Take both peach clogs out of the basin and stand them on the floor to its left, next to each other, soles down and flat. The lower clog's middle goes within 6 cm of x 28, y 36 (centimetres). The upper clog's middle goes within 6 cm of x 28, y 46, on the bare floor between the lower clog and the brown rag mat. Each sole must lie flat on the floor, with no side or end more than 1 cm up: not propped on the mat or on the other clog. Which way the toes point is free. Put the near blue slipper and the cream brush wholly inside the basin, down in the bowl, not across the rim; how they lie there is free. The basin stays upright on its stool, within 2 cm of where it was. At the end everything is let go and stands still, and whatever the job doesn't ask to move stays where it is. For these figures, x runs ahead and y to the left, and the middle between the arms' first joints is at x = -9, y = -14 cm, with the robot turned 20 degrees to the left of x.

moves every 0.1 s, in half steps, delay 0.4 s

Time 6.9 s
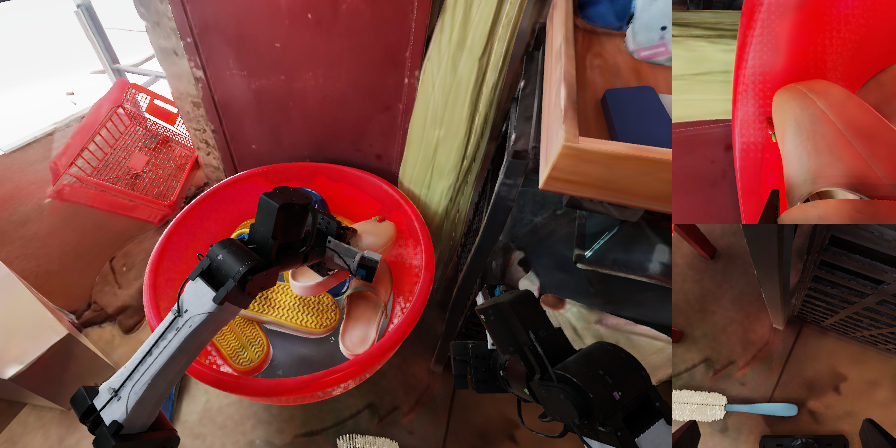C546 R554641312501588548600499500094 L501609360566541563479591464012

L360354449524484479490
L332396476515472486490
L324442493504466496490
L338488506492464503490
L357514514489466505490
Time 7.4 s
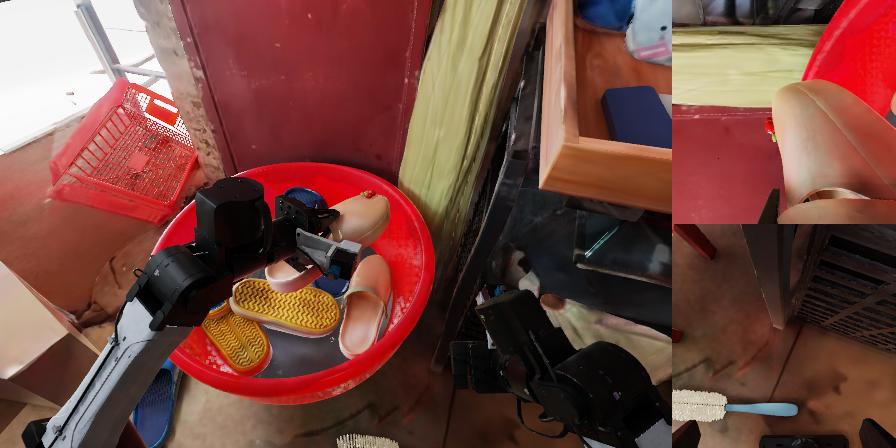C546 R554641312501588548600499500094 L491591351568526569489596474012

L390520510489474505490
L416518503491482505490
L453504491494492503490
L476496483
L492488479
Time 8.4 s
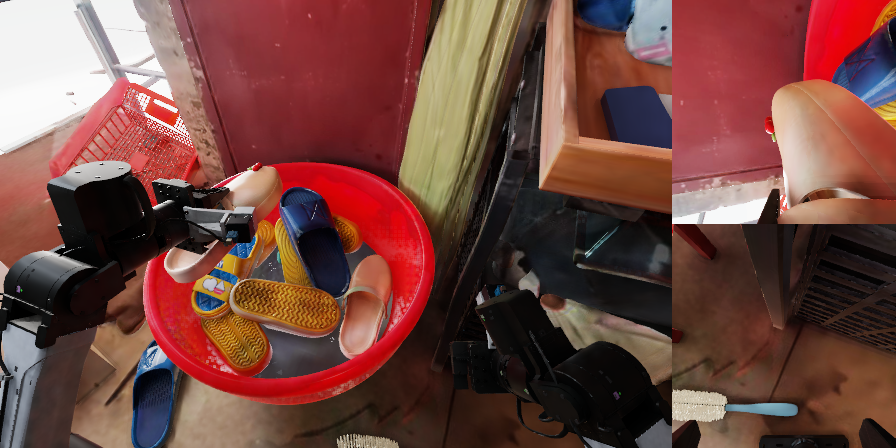C546 R554641312501588548600499500094 L450585357541529587498595470012

L492482485506502499490
L492480485506502499490
L492480485506502499490
L492480485506502499490
L492482487506502499490
L492486487
L494486487
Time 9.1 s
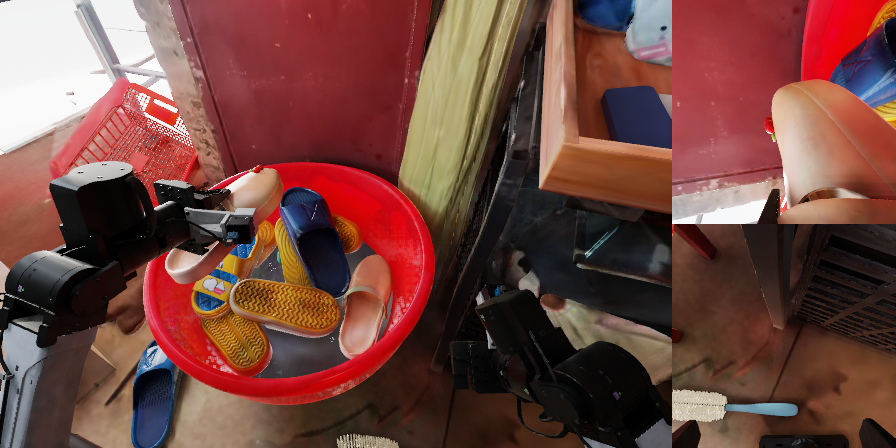C546 R554641312501588548600499500094 L451585356542529586498595469012

L494486487
L494486487
L468486500506498497490
L443486510506496497490
L400488527508492495490
L381488537509492495490
L370492547511496495490
L371492551513500494490
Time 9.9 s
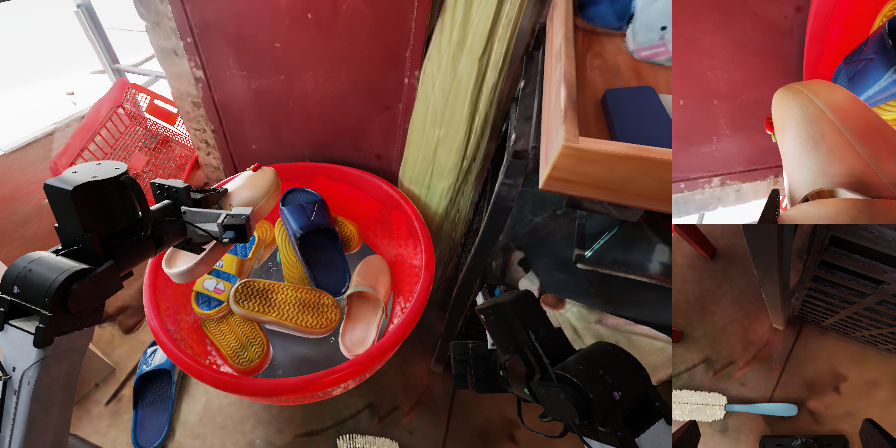C546 R554641312501588548600499500094 L448585357541529587499595469011

L374506558513506494490
L375524568509508495490
L379548574505510493490
L383558571507512493490
L395576568506514495490
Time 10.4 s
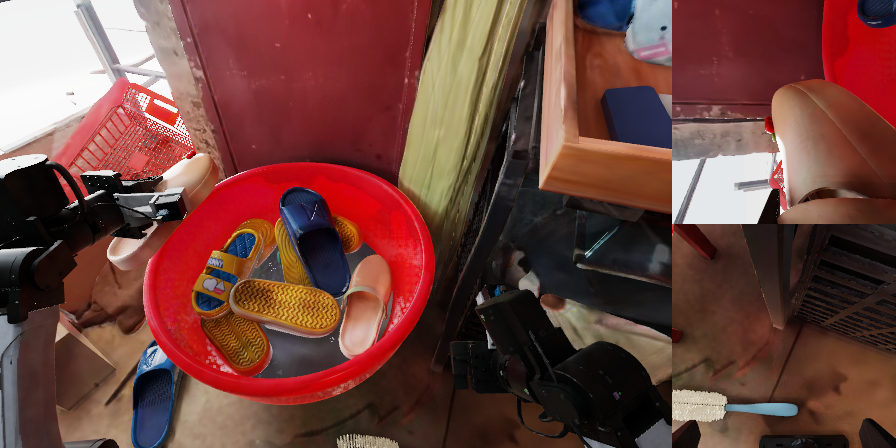C546 R554641312501588548600499500094 L418584366528524593507596473011

L401584565508514497490
L413598564508514499490
L420610561506512501490
L438624559507508505490
L452632558507506511490
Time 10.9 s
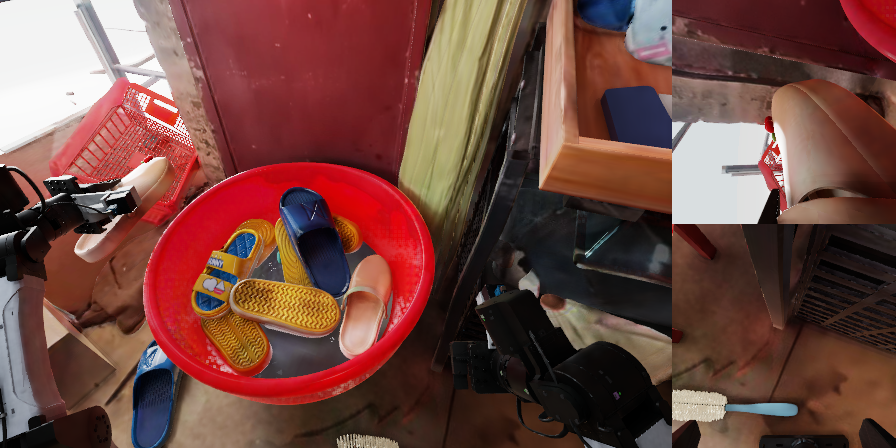C546 R554641312501588548600499500094 L387600382527524593514595472011

L474640553508502517490
L486642552509500523490
L499646548507494527490
L509648549507490531490
L519650546508488535490
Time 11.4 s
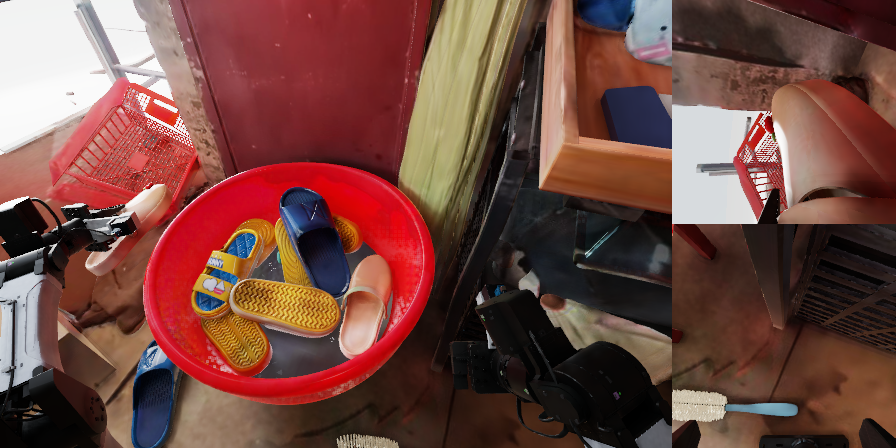C546 R554641312501588548600499500094 L374627392529527592514594468011

L517650544508484537490
L515648541508482537490
L512646539510480539490
L505630530512482533490
L496614521513486525490
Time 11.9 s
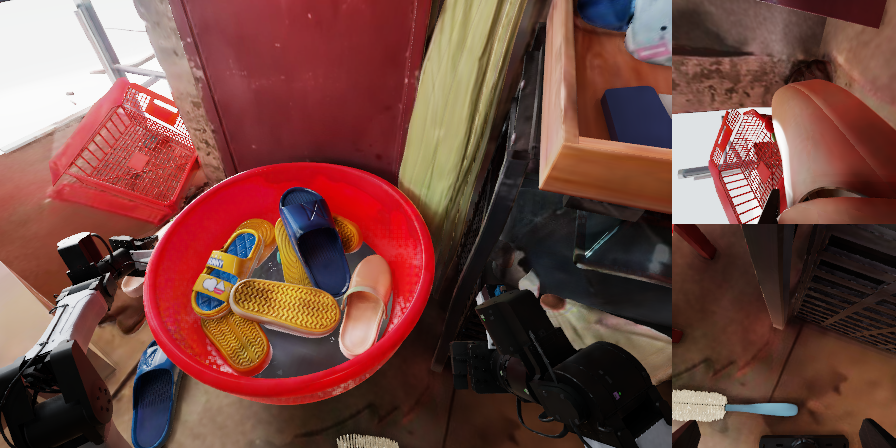C546 R554641312501588548600499500094 L377661399523533592503594466011

L487586513514490517490
L485566510513492513490
L489540507513496511490
L492524503511498509490
L496516500507498505490
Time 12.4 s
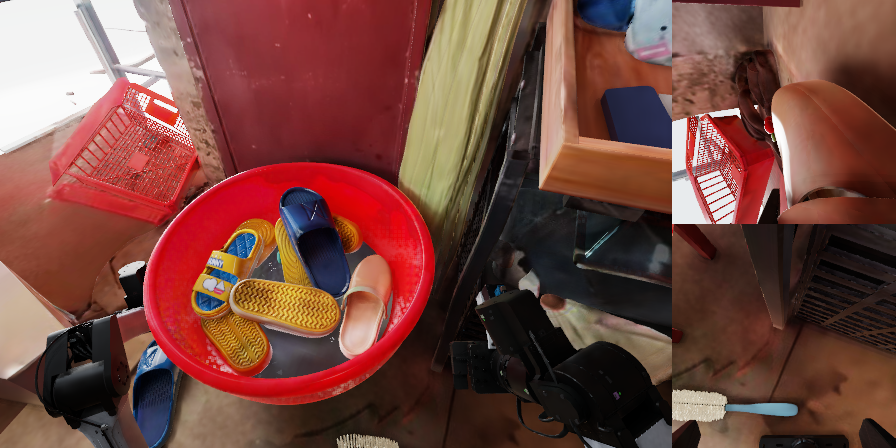C546 R554641312501588548600499500094 L382694403511538592491593463011

L498514496
L499514494
L499514494
L499516494
L499516494
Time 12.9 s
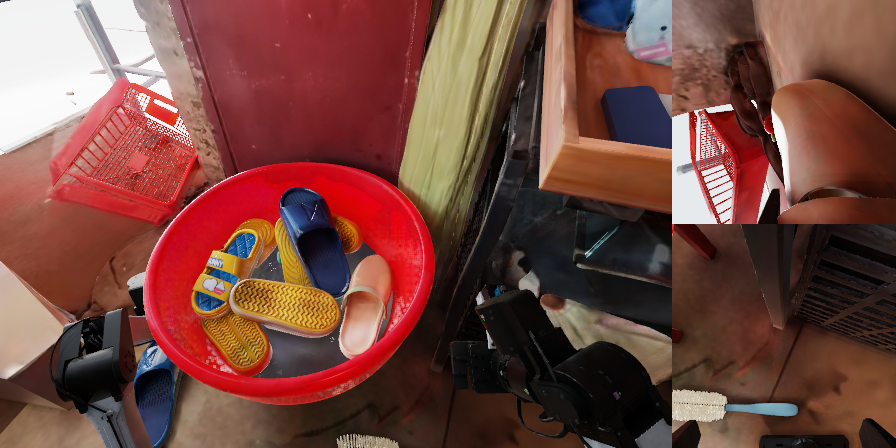C546 R554641312501588548600499500094 L380700405508532594488594469011

L499516494
L501516494
L501516494
L500516496
L500514496
L502514496
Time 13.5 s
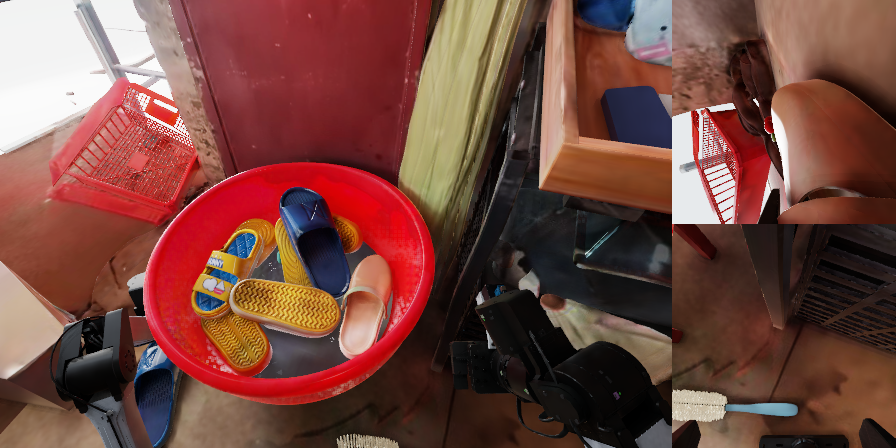C546 R554641312501588548600499500094 L380700405507532595487594469011

L502514496
L502514496498500500540
L502514496498500500540
L502516496496500500533
L501520494494500499505
L501522494494500499500
L501522494494500499500
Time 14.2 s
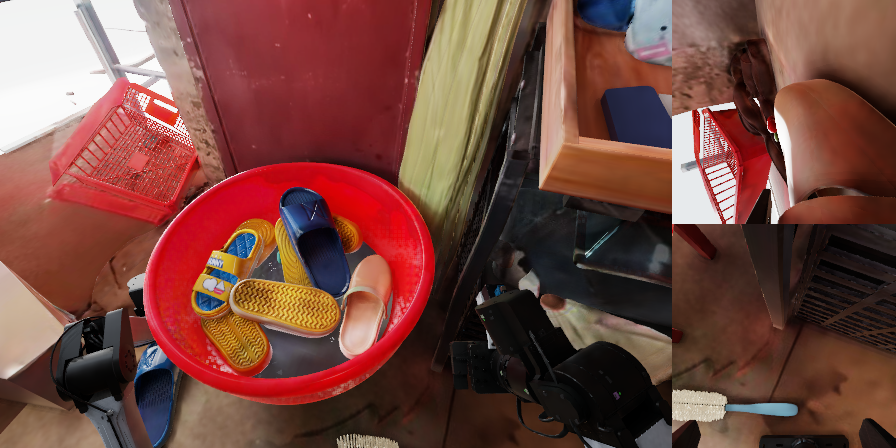C546 R554641312501588548600499500094 L380699405507531595487595470036

L501524494494500499500
L501522494494500499500
L501512474494500499500
L499500454494500499500
L498482428494500499500
L495452414
L485412421496498482500
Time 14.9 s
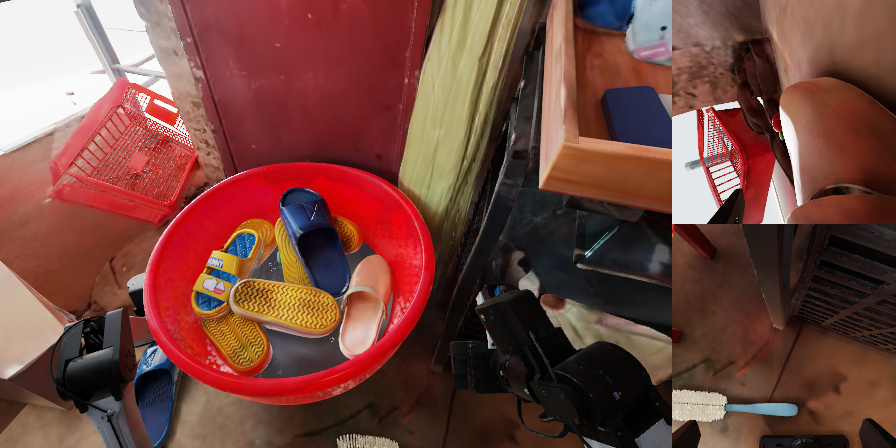C546 R554641312501588548600499500094 L380699405507530595487595471054

L483384436496498464500
L483360454491496441500
L487356459485494421500
L492354465480494408500
L500356462477492400500
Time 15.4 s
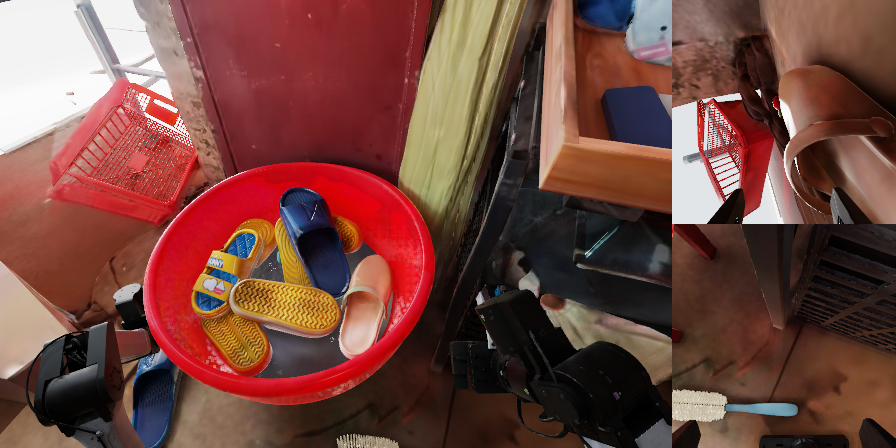C546 R554641312501588548600499500094 L378692393505531595490595470054

L509364455472492396500
L519368450470490395500
L532370442470490397500
L541368437471488399500
L557368433469486403500
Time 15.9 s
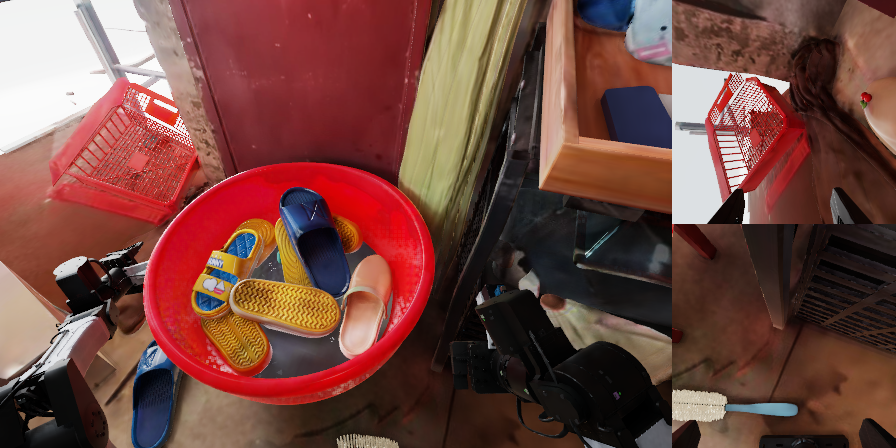C546 R554641312501588548600499500094 L372656389510525596529592473054

L567368430469486405500
L588380424468484407495
L606394422468484407495
R489522489498480498500 L634424419462484410500
R476544481494458497500 L642446418458482414500
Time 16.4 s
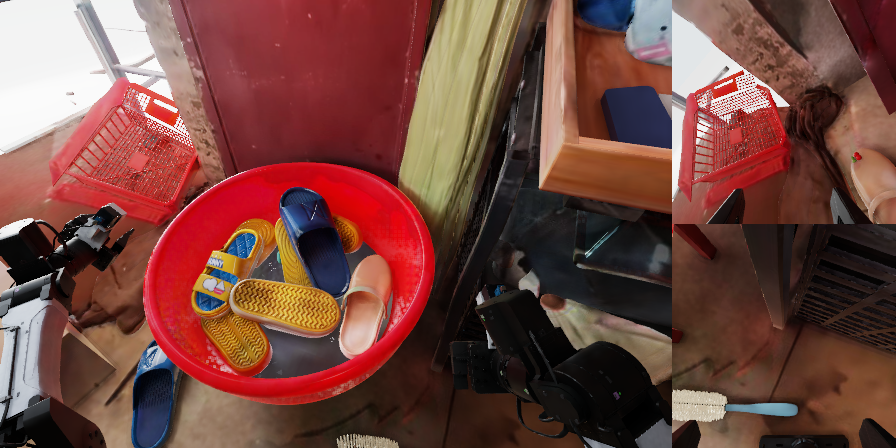C546 R554641312501588548600499500094 L375624382516525595573562472054

R462574468491434495479 L650480417453480423500
R450584463491416495479 L648502419450480429500
R441590462493404495470 L644528422447480437500
R436590463496398498480 L637538425447480443500
R434592463498394500487 L631550425446480450500
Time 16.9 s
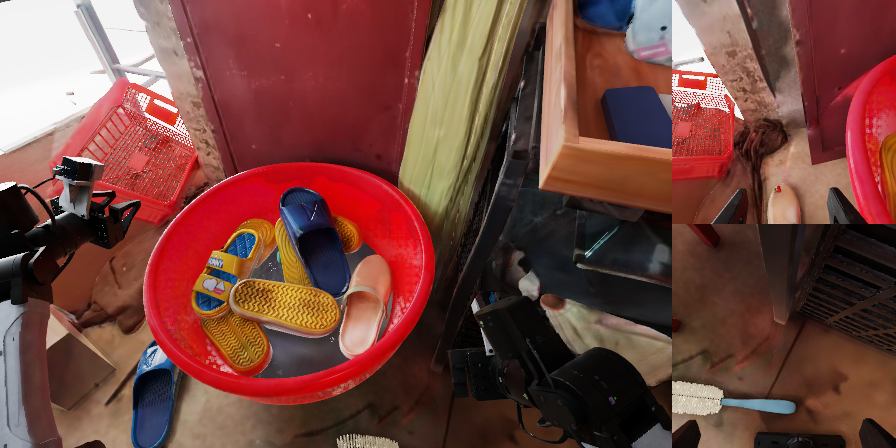C546 R553645310498589545600498509090 L399599371524527593594517471050

R434592463498394502500 L627552426449480453500
R433590461500392504500 L621554426451478457500
R433590459501392508500 L617558429451478461500
R435590457501392510500 L615566431452478463500
R437590455502392514500 L614570437452476465500
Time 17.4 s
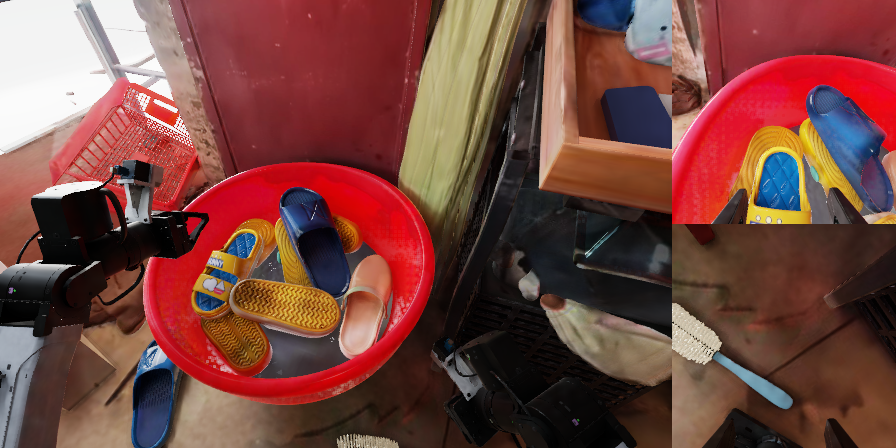C546 R546666301481593531580496560053 L435601359537542583593475472050

R444588464502412514500 L614574439452476469500
R451586473504432514500 L612572443455476471500
R460566486503456512500 L617580449455474473500
R467544496503474512500 L620582453455474473500
R474520501503486512500 L618576457461474474500
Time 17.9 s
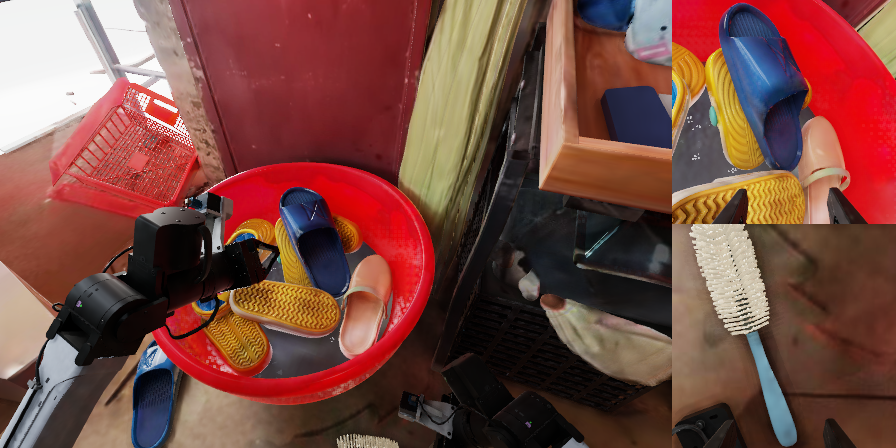C546 R537685293467594511531500595052 L467610344548553570583447484050

R482510498501490510500 L610568462465474474500
R487504491499492506500 L584562493476476483500
R492504487496492504500 L561558521485478488500
R494506485494494505500 L532546533493484495500
R496506486494494503500 L513534531498488500500
